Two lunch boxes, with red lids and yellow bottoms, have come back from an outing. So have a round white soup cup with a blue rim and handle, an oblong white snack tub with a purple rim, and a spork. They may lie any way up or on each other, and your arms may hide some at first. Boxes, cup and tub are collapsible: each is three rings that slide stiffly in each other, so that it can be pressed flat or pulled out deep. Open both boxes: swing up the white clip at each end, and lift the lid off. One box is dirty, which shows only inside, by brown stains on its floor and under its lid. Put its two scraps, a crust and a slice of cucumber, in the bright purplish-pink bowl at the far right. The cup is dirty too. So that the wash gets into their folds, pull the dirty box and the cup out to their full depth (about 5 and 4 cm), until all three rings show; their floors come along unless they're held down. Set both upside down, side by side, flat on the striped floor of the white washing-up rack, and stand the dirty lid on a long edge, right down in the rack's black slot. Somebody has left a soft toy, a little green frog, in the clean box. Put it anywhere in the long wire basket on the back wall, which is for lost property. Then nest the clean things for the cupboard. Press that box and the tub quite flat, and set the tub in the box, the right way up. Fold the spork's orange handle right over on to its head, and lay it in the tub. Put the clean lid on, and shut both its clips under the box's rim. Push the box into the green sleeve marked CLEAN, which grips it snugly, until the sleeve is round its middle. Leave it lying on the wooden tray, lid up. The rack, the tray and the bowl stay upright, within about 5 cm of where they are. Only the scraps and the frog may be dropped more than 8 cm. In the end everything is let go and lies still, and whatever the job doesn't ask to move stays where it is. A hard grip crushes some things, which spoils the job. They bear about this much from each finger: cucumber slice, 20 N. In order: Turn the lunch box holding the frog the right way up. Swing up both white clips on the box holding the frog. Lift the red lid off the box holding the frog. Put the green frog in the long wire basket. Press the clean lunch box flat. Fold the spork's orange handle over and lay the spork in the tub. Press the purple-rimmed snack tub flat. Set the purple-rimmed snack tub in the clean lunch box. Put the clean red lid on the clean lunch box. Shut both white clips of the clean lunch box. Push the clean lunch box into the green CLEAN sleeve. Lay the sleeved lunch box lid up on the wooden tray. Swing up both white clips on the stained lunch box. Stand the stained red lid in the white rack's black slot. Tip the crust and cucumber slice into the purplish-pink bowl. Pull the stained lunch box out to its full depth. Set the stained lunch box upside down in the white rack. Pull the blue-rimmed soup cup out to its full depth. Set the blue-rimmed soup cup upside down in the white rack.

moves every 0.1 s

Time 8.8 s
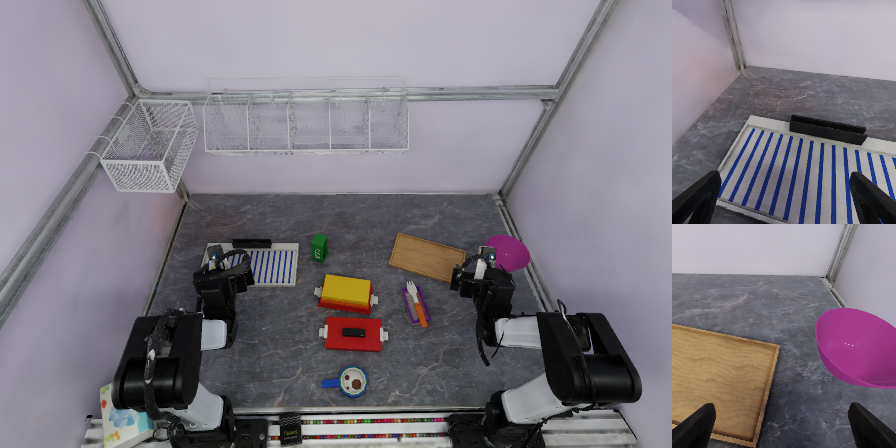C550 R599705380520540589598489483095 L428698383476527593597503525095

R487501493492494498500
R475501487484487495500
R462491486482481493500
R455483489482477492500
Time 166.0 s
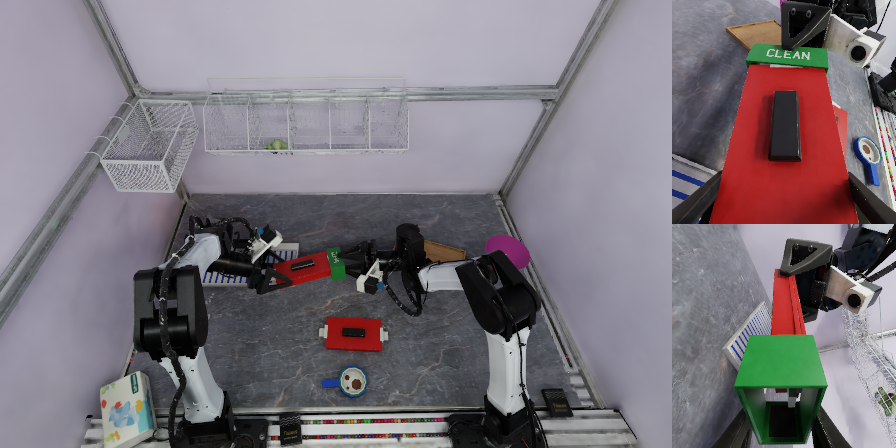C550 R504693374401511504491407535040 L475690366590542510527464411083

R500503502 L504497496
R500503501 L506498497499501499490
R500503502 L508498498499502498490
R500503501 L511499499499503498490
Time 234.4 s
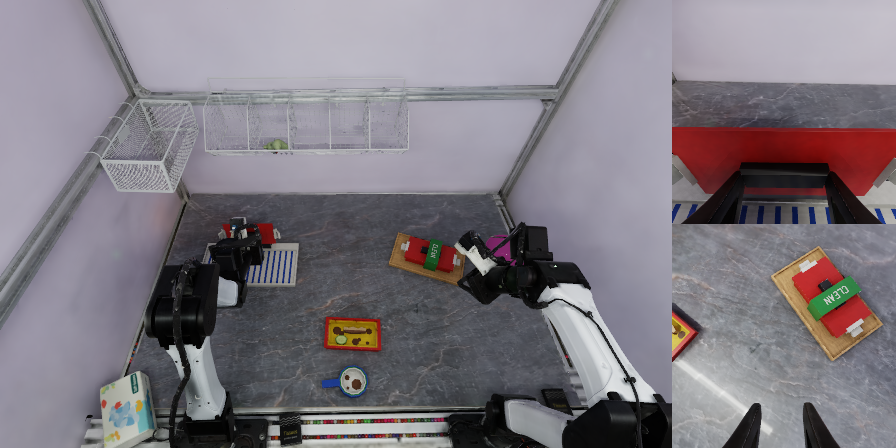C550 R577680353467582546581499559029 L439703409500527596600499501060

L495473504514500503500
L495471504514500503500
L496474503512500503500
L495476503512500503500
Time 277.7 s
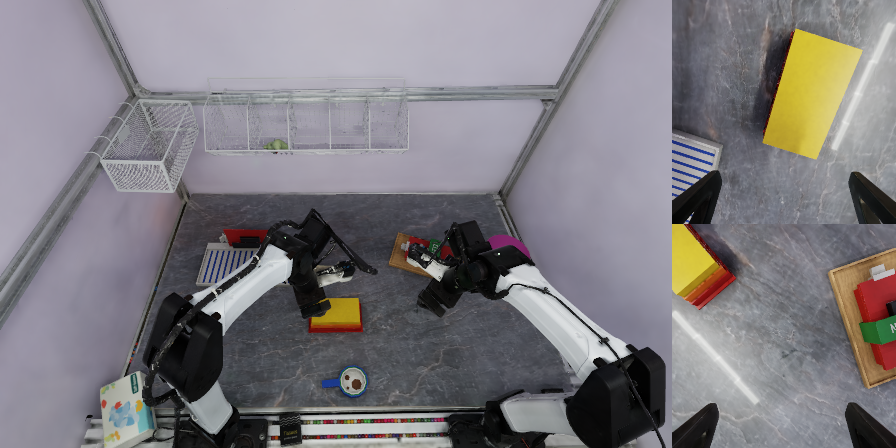C550 R561687350473591531566494575090 L494698352521597512524507403095

R555477509511520516500 L549534495490532525500
R545481508510516513500 L527537493493522519500
R536485507509512511500 L506538493495512514500
R517490505507505507500 L487526491497505510500
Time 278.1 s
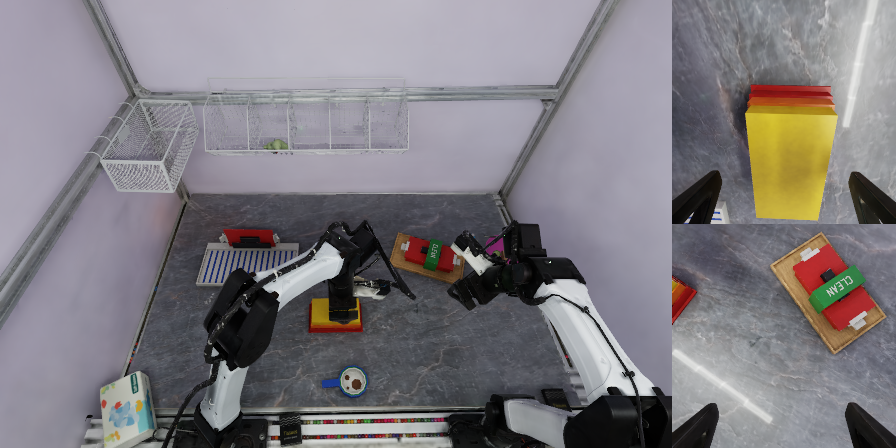C550 R578681353471585543582498558091 L508708350511599503501503400095

R504494503506500505500 L484516496498502508500
R496496502505498503500 L485512496498501507500
R496497502505498502500 L486510495498501507500
R496497503505498502500 L486511495498500507500
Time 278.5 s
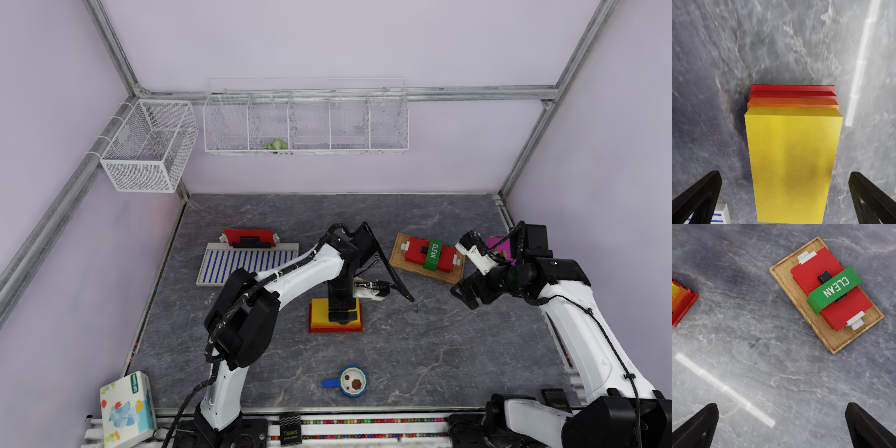C550 R578681352469584544582500558091 L508709351510599504500504400095

R498497503504499501500 L485511494497500507500
R498497504504499501500 L487509495497500506500
R499497504504499500500 L490506496498500505500
R499498503 L493504497498500503500
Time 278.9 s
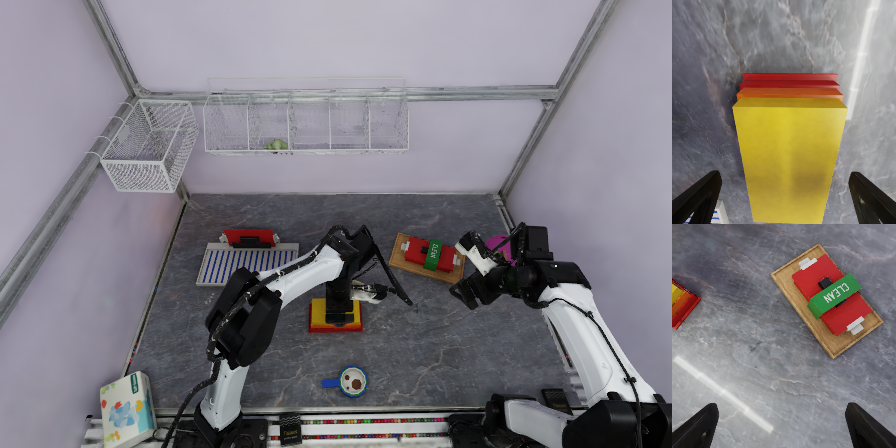C550 R578680353468583546581499559091 L505711350505600503499503400095

R500499502 L495502497
L498501498
hold
hold
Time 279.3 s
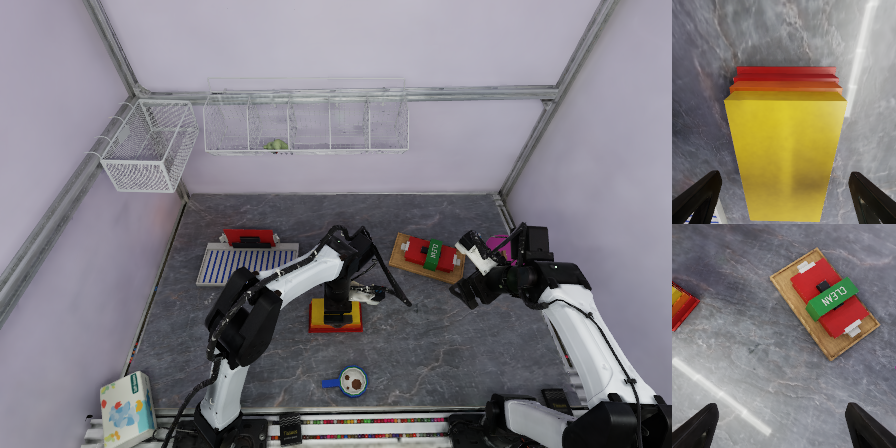C550 R578680353468582547581498559091 L504712349504600502499502400095

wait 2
L500508502
L498515504501500498500
L499515504
L501514505
L505511506503501497500
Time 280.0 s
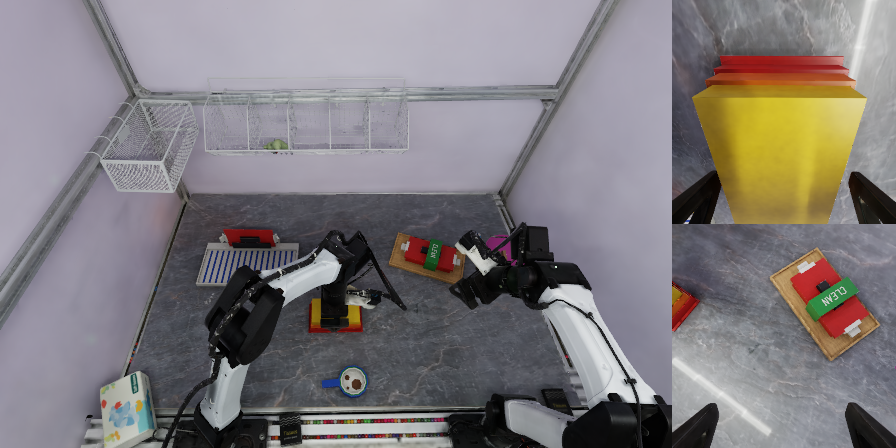C550 R578680353468582547581498559091 L502717349503600501500501400095

L505511505502501498500
L504508504
L504507504
L504507503
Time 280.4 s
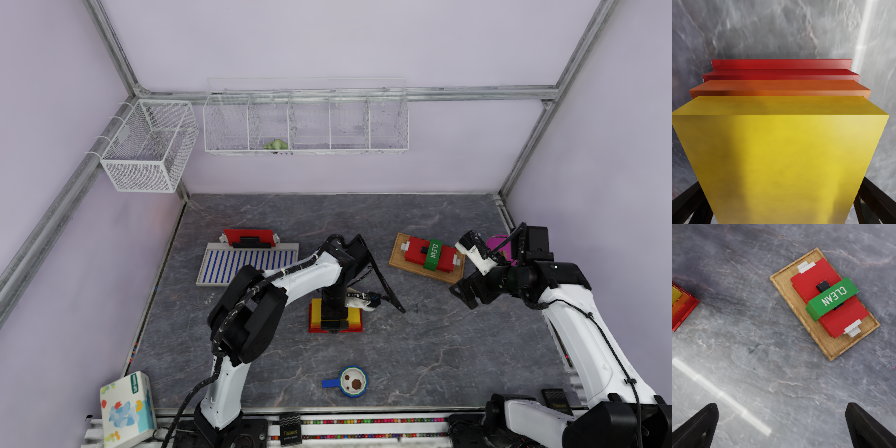C550 R578680353468582547581498559091 L502720349503600501499501400095

L503508503
L503509503
L503509503
L504505504
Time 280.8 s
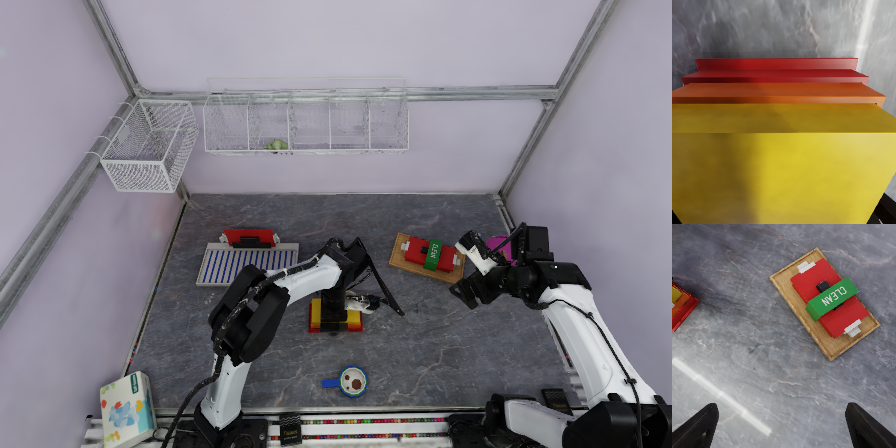C550 R578680353468582547581498559091 L502722348503600500499500400095

L504502505
L504500505
L504500504
L504500504
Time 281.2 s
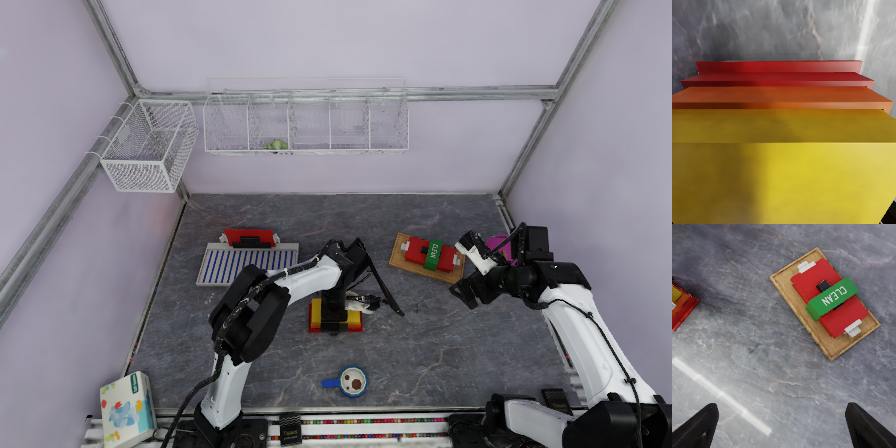C550 R578680353468582547581498559091 L502723349503600501499501400095

L503500503
L503500503
L502500502
hold
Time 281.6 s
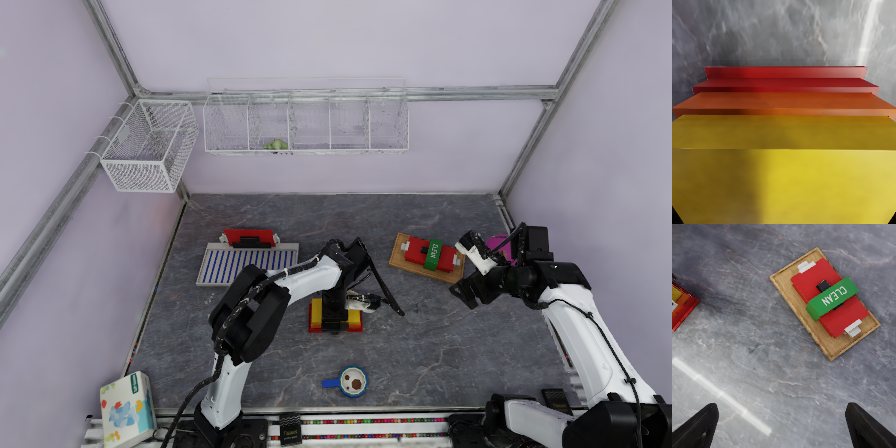C550 R578680353468582547581498559091 L503723349504600502499502400095

hold
hold
hold
L500500499499500501491
L500500500499500501491
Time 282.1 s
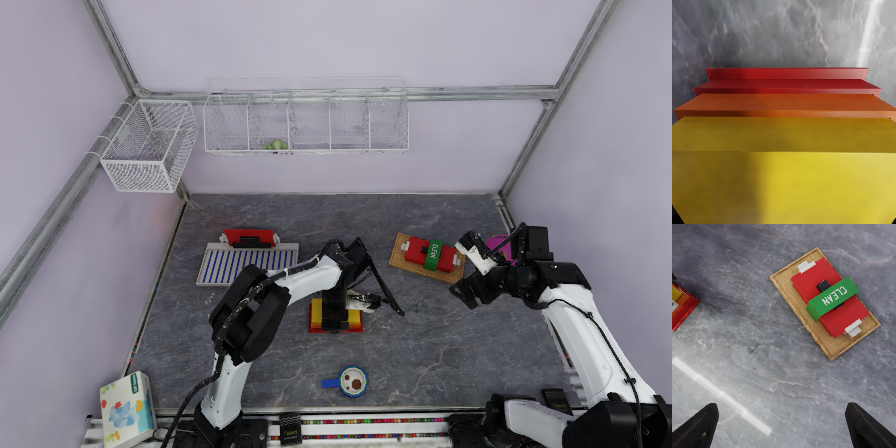C550 R578680353468582547581498559091 L503723350504600502499502400089

L500499500499500500482
L500497500500500500482
L501496501500500500482
L501496501500500500482
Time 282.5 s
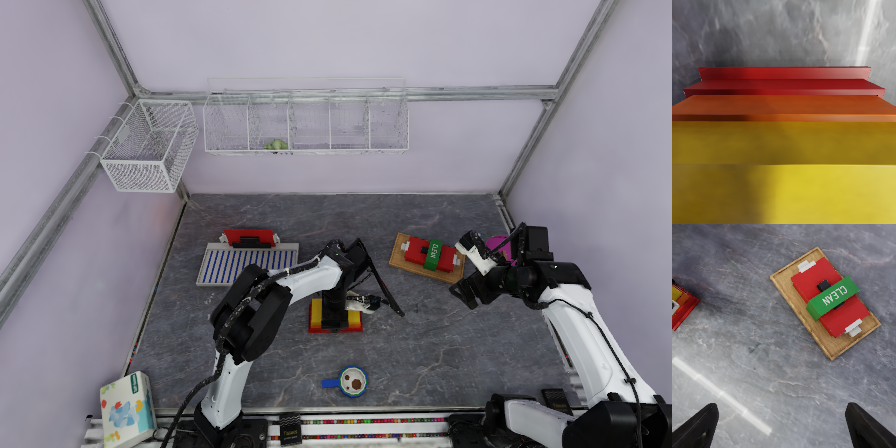C550 R578680353468582547581498559091 L502724349504600501499501400078

L501496501500500500491
L501498501500500499491
L501499500500500499491
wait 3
L497483498499500500490
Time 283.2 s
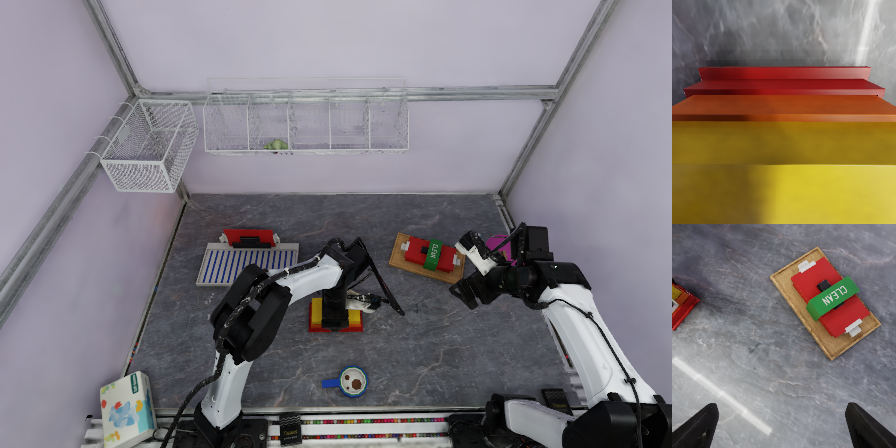C550 R578680353468582547581498559091 L502723349504600501499501400078

L494466497498501501490
L480463511499502501490
L467465524501503499490
L450475534
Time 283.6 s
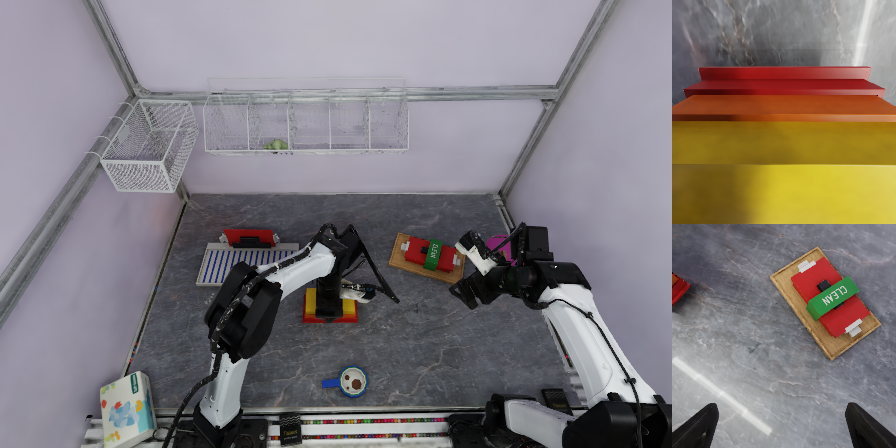C550 R578680353468582547581498559091 L496716355503600500499500400078

L442482538501503500490
L443485539501505500490
L445487538501506500490
L446492537500507501490
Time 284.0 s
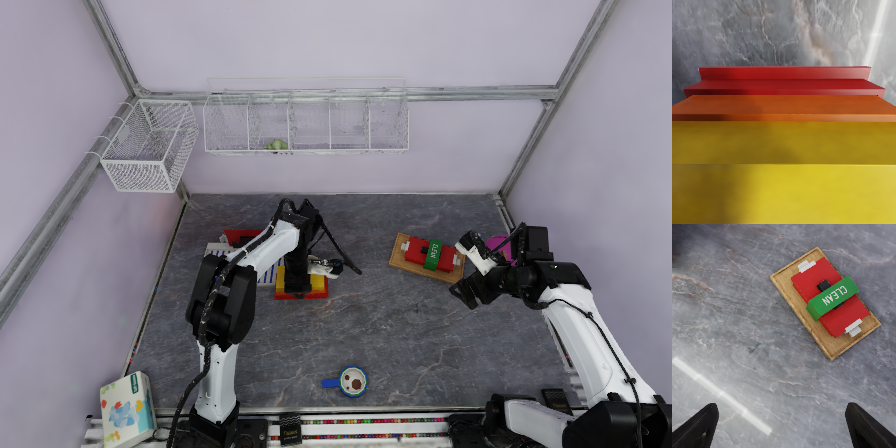C550 R578680353468582547581498559091 L477710369505600502501502400078

L445498536498507502490
L446502535497506502490
L447501536498505502490
L455499531498504501490
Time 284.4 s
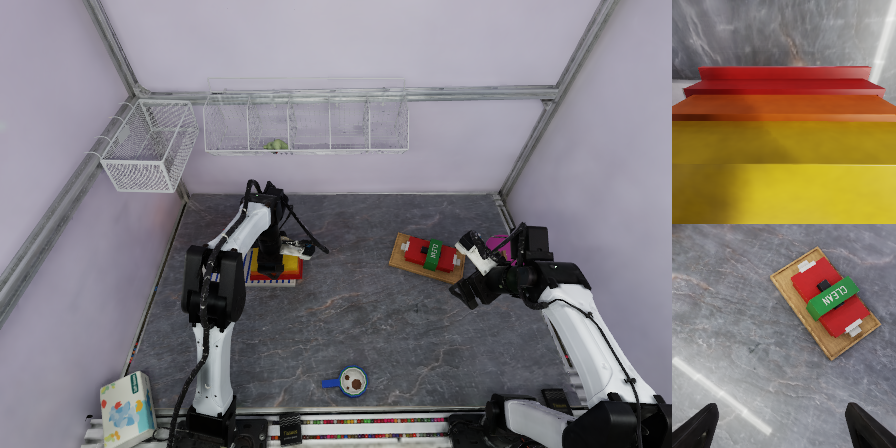C550 R578680353468582547581498559091 L458710384504600503500503400078

L462499526499504501490
L479500512498504501490
L492502501497504501490
L501502496497504501490
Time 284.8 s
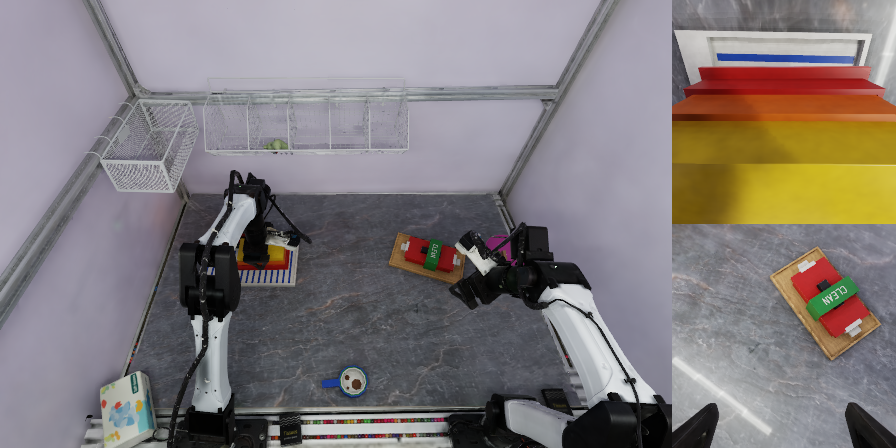C550 R578680353468582547581498559091 L450709390504600503499503400078

L503502496497503501490
L503502498
L503503498
L502503498
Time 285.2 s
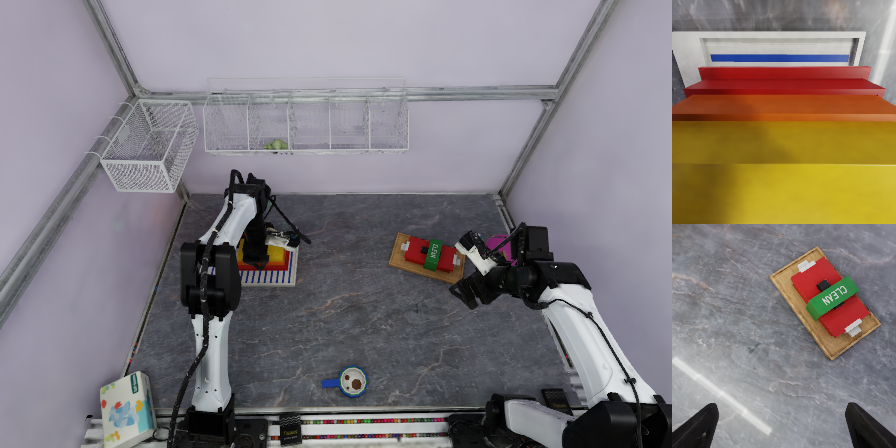C550 R578680353468582547581498559091 L450710389504600501497501400078

L501501499
hold
hold
hold
